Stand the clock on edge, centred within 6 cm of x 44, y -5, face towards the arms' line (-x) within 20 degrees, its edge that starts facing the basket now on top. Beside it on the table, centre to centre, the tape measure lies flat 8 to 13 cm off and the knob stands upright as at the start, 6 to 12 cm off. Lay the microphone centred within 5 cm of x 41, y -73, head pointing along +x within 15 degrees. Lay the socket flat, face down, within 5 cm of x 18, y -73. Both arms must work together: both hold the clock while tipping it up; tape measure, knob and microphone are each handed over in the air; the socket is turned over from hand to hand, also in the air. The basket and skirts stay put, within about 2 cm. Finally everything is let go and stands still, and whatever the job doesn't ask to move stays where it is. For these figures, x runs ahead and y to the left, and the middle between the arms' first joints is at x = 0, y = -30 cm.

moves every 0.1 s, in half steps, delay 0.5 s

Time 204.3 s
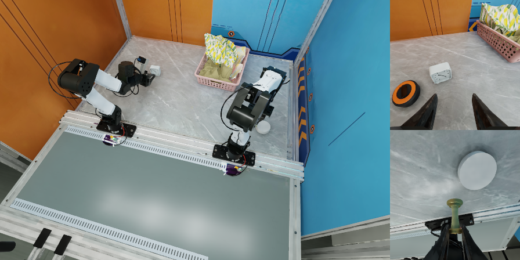C557 R568699390489598485584501446021 L441702475553539575582499442055

R439500549500534518490 L541518446495526506500
R431498550498536520490 L547510444497528506500
R419498555494536524490 L558502437500532504500
R411498552492538525490 L562500434500536504500
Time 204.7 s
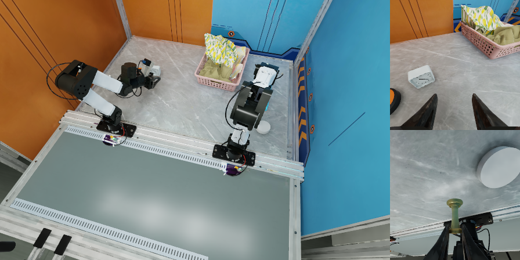C557 R559699397481597487575506434021 L449701468563538568573499432055

R409494552489540527490 L560496435500536502500
R411494548487540527490 L560494435500534502500
R409492548485540527490 L559494431500534504500
R409492548483540527490 L559496429500536504500
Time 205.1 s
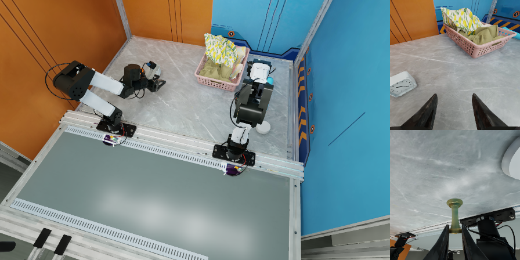C557 R550698403473596489566510425021 L458700460573537558563499422055

R409490546483540527490 L557498431500534504500
R409488548483538527490 L553498431500534504500
R409486550483538527490 L553500429501534506500
R407484552483536527490 L553502427501536508500
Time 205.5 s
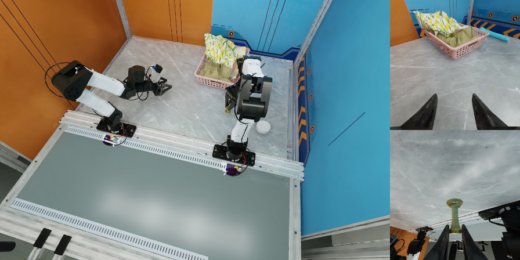C557 R537697409463592488552510415021 L468698450582536544548498412055

R408484556485536527490 L552504437501532506500
R417484554487534527490 L547508450501526506500
R427484551490530525490 L540512462502520504500
R437486546492526521490 L535508469502516502500
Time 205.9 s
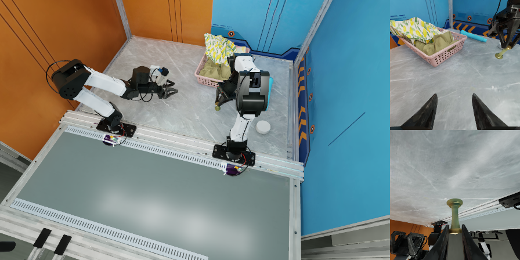C557 R524695414453587487538506408021 L478694439590534529531499405055

R450490536494518518490 L524504478504512500500
R457492530495514516490 L523500490504506498500
R463494529497512516490 L520502500506504499500
R463494529497510514490 L522506504
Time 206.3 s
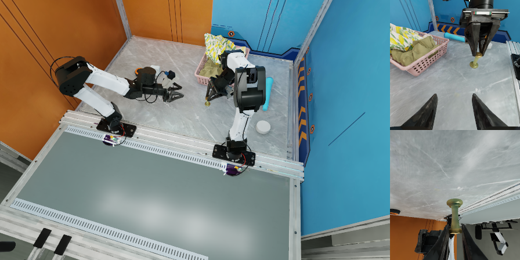C557 R513693421444582489523503403021 L486693430592535516517499402055

R465494527499510514490 L520506506506500501500
R470494523499506512490 L516504503
R476496518501504512490 L512502503
R481498514501502510490 L508502505
